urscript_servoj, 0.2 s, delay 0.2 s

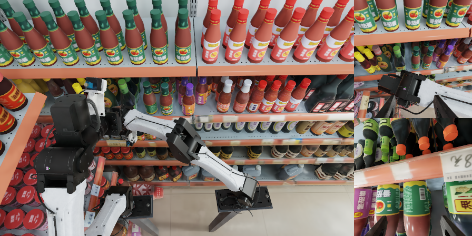R joints 60 150 139 -71 47 -98, 371 165 84, 68 -28 -67, 42 91 4, 70. L joints -5 45 84 -69 4 2, 195 199 392, 85 -16 -50, -18 -98 0, 51. Camera -172 25 881, 55 -2 -84, -7 -100 -2
servoj([1.0517, 2.6131, 2.4271, -1.2410, 0.8265, -1.7106]) # right
rq_move(66) # right
servoj([-0.0912, 0.7922, 1.4709, -1.2030, 0.0784, 0.0371]) # left
rq_move(117) # left

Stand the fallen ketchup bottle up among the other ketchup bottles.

servoj([1.0507, 2.6126, 2.4264, -1.2474, 0.8260, -1.7104]) # right
rq_move(119) # left
